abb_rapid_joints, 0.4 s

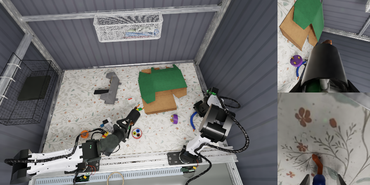R joints -31 101 61 -47 -5 32, 272 -454 20, 9 5 -99, -89 -44 -10, 36. L joints -79 59 37 2 -39 -112, 168 3 231, 76 -59 -27, 30 -5 95, 57. Camera -87 -37 962, 51 -2 -86, -7 -100 -1
T_ROB_R: MoveAbsJ [-31.3,100.9,61.2,-47.2,-5.3,32.4], vmax, fine, tool0;
T_ROB_R: g_MoveTo 35.9;
T_ROB_L: MoveAbsJ [-78.7,59.4,37.4,2.2,-38.8,-111.6], vmax, fine, tool0;
T_ROB_L: g_MoveTo 57.0;

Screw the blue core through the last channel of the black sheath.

T_ROB_R: MoveAbsJ [-30.8,100.5,61.3,-46.9,-5.1,32.9], vmax, fine, tool0;
T_ROB_L: MoveAbsJ [-78.5,58.6,38.1,3.5,-38.5,-111.5], vmax, fine, tool0;
T_ROB_L: g_MoveTo 16.4;
